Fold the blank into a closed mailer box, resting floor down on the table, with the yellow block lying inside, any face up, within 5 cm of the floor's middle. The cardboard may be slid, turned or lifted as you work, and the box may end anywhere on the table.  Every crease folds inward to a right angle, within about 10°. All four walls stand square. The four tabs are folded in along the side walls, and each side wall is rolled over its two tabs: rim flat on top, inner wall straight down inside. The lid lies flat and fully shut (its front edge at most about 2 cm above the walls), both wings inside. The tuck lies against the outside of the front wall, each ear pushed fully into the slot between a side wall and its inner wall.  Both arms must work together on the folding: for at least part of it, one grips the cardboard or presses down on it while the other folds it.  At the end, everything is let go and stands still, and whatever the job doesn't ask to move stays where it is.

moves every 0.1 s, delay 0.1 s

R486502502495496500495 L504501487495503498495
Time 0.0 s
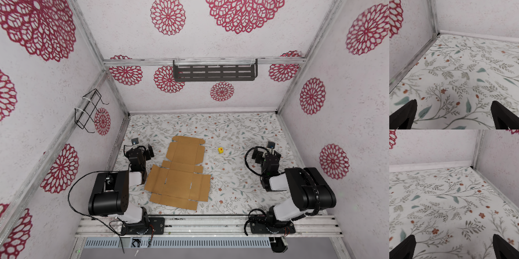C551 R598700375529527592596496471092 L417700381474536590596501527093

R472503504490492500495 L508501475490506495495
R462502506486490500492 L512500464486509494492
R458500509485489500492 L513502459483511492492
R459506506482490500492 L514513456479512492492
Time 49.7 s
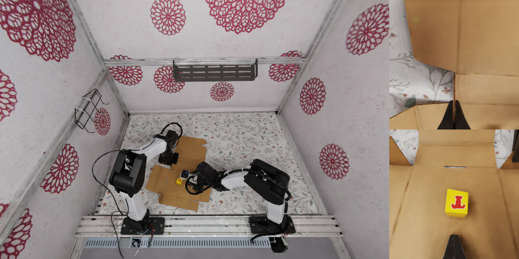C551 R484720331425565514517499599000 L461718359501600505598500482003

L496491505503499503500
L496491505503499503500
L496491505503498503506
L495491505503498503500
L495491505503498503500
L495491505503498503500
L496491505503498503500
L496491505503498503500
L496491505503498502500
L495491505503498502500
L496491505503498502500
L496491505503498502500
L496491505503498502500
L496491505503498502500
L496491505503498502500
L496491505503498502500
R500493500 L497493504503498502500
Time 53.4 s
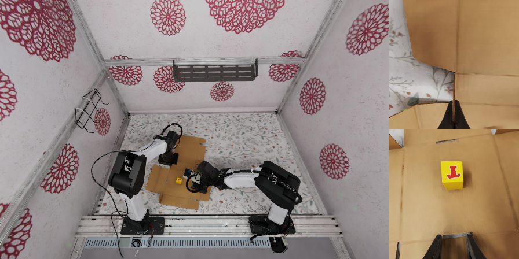C551 R492719329438578514530506595031 L461718360498600508599503484002

R482449512495519516500 L500501498
R482449512495520516500 L500501498
R481448513495520516500 L501501498
R480446513495520517500 L501501498
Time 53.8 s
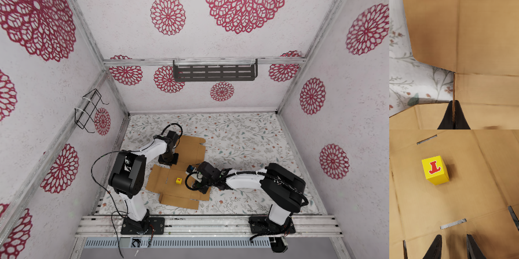C551 R496718330445581519550514586031 L461718360498600508599503483002

R479445514496520517500 L501501498
R479446514496521517500 L500501498
R480447514496521517500 L500501498
R480448513496521517500 L500501498
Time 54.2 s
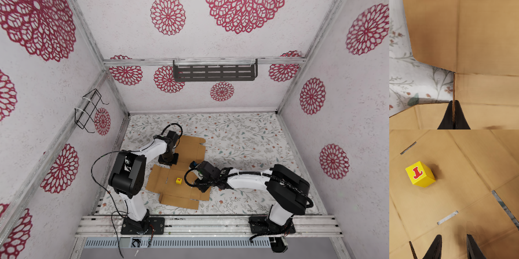C551 R498715331451584523567520571031 L461718360498600508599503483002

R481448513496521516500 L501501498
R480448513496521516500 L501501498
R480449513495521517500 L501501498
R481450513495521517500 L500501498
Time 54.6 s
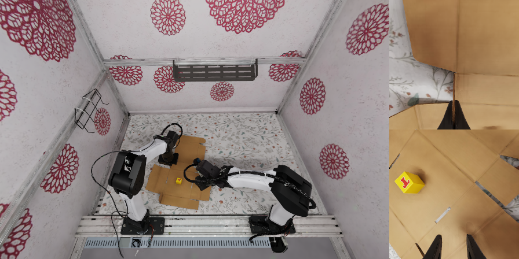C551 R500712332458587525582524553031 L461718360498600508599503483002

R482451512495521516500 L501501498
R482451513496521516500 L501501498
R482451513496521516500 L501501498
R483452513496521516500 L500501498
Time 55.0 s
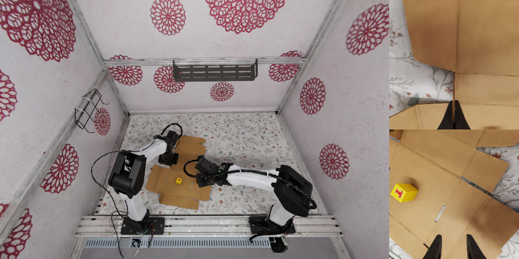C551 R503709332465590525591527531031 L461718360498600508599503483002

R484453513496522516500 L501501498
R481456513499516516500 L501501498
R481457513499515516500 L501501498
R481458513499515515500 L500501498
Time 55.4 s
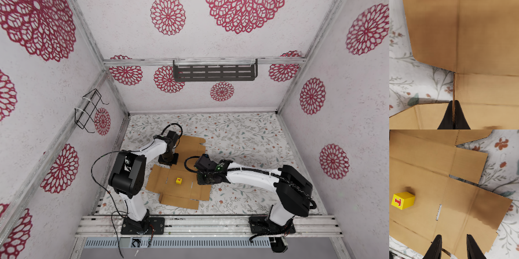C551 R505707332471593524596527511031 L461718360498600508599503483002

R480458514500514516500 L501501498
R481459515500515515500 L501501498
R483462516499516514500 L501501498
R482463516500514514500
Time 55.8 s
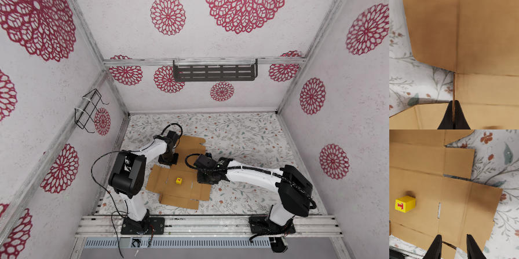C551 R506704332474594522596527496031 L461718360498600508599503483002

R480466516502510515500 L500501498
R480472514503506514500
R479473514505504514500
R477472515506502514500
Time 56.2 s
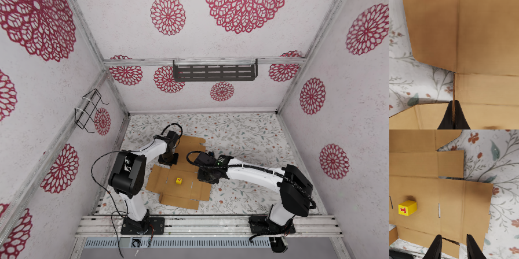C551 R507702332477595521595527486031 L461718360498600508599503483002

R475472515506501515500
R475472516506501515500
R475472516507501515500
R475472516507501515500
R474472516507500515500
R475472515507500515500
R475472516507500515500
R475472516507501515500
R475472515507501515500
R500500500500500500500
hold
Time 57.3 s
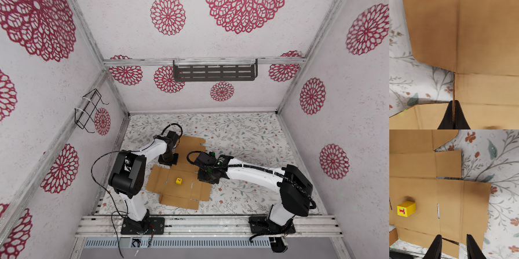C551 R508702332478595520595526485031 L461718359499600508599503483002

R497498501
R488491506503500507500
R481484510505500510500
R479483511505500511500
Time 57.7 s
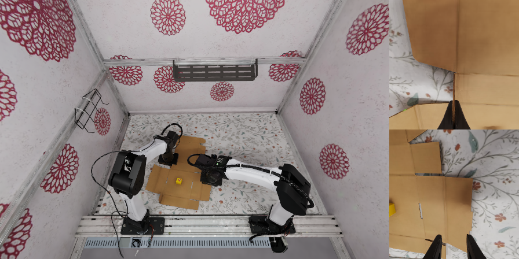C551 R513706329487598516597516483031 L461718359499600508599503483002

R479483511505500512500
R478483511506500512500
R477483511506500512500
R477483511506500512500
R478483515505499512500
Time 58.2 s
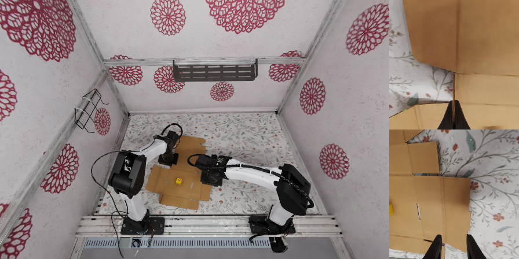C551 R513706329488598516597515483031 L461718359499600508599503483002

R481482524504498512500
R485481537503496511500
R490478554503494512500
R495475567502492513500
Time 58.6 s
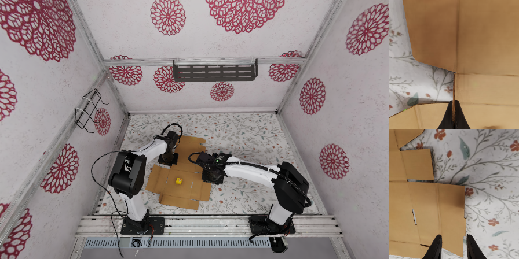C551 R516707334490599514598512482031 L461718359499600508599503483002

R502474573502489514500
R510475575502486515500
R517476574503484516500
R522476571505483517500
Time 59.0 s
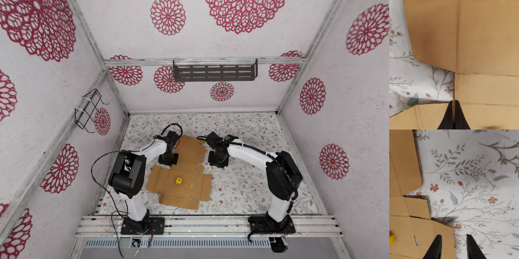C551 R525705354487599508598514483031 L461718359499600508599503483002

R523475566507483517500
R521476558509484517500
R514476549510486516500
R504477537511488514500
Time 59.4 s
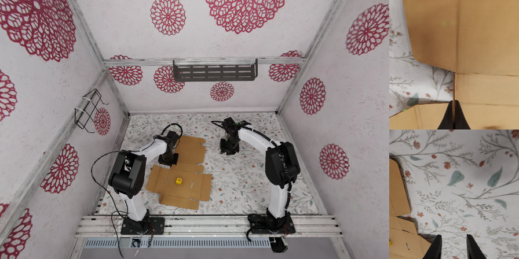C551 R540705371480598503597520489031 L461718359499600508599503483002

R492478528511490513500
R485478523512492512500
R482478522512495511500
R483478523512496511500
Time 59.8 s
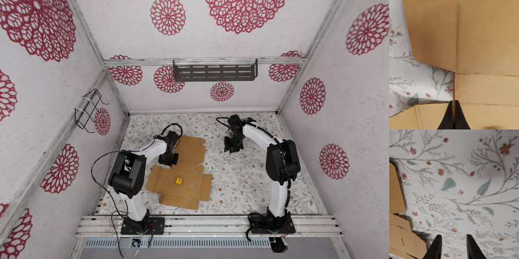C551 R544704373477597500597523495031 L461718359499600508599503483002

R483479524512497510500
R483479524512498510500
R483479525512498510500
R484479525513498510500
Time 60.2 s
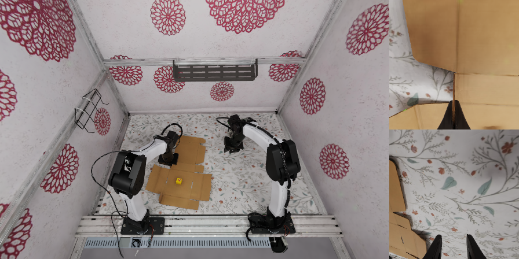C551 R543704373477597500597523496031 L461718359499600508599503483002

R483479525513498510500
R483479525513498510500
R484479525512498510500
R484479525512498510500
R483479525513498510500
R483479525513498510500
R500500500500500500500
hold
R499499502
R494494511505500504500
R490490517508500506500
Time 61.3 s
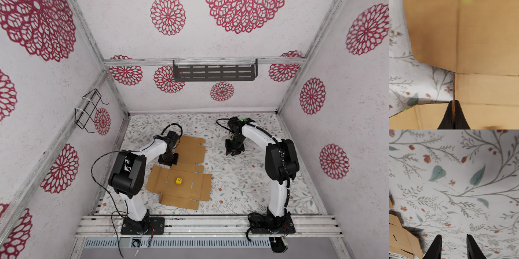C551 R546707368482598492598518494031 L461718359499600508599503483002

R489490517509500506500
R489490517509500506500
R489490517509500506500
R490490518509500506500
R490490518509500506500
R490490516508500506500
R490490515508500506500
R491490515508500506500
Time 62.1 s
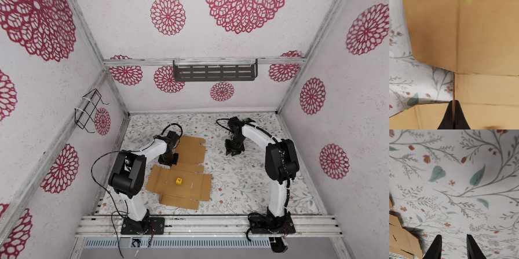C551 R546707369482598493598518495031 L461718359499600508599503483002

R491490515508500506500
R491490514507500506500
R490490514507500505500
R491490514507500505500
R490490514507500506500 L500497500
R491490515508500506500 L500494500
R490490515508500506500 L500491500
R490490514508500506500 L500488501
R491490514507500505500 L509487506500499500500
R491490513507500505500 L519488512501497500500
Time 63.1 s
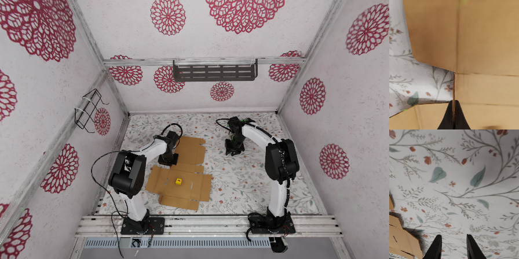C551 R546707369482598493598518495031 L460718359498600506599503483002

R491490513507500505500 L527490517502496500500
R491490514507500506500 L531498517501495500500
R491490515507500506500 L529502516499493500500
R491490515508500506500 L527501516499492500500
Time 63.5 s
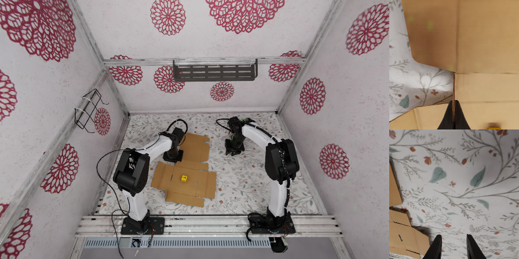C551 R546707369482598493598518495031 L469715363499600508599502484002

R490490515508500506500 L527500517500492500500
R490490514507500506500 L528499517501492501500
R491490513507500505500 L528500516500492501500
R491490513507500505500 L528501516500492501500
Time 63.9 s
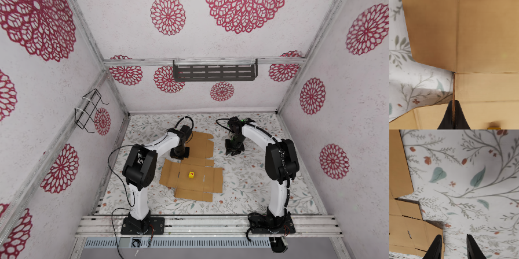C551 R546707369482598493598518495031 L478715368499600508599501489002

R491490514507500506500 L525501516500492502500
R491490515507500506500 L522502514500493502500
R491490514508500506500 L517502511500494502500
R490490515508500506500 L513502509500494502500
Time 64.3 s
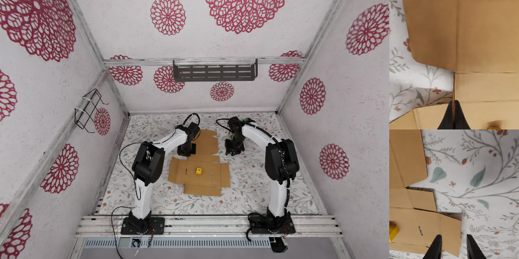C551 R546707369482598493598518495031 L486715372500600508600501493002

R490490514507500506500 L510502508500495503500
R491490513507500505500 L510502508500495503500
R491490513507500505500 L509503507500496503500
R491490514507500506500 L508503506500496502500
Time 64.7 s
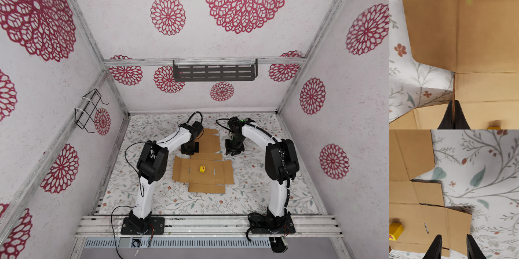C551 R546707369482598493598518495031 L490715374499600508600501497002

R491490515508500506500 L506503506500497502500
R490490515508500506500 L503506505500497502500
R490490514507500505500 L502509504500498502500
R491490513507500505500 L501509503
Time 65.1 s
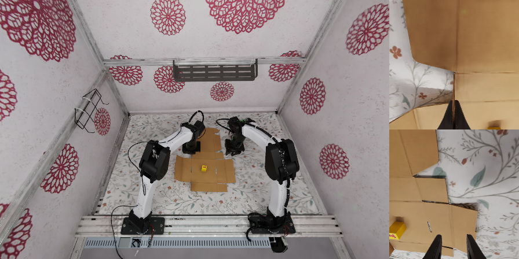C551 R546707369482598493598518495031 L492715375499600507600501498002

R491490514507500505500 L501508503
R491490515508500506500 L501507502
R491490515508500506500 L501507502
R491490515508500506500 L501506502
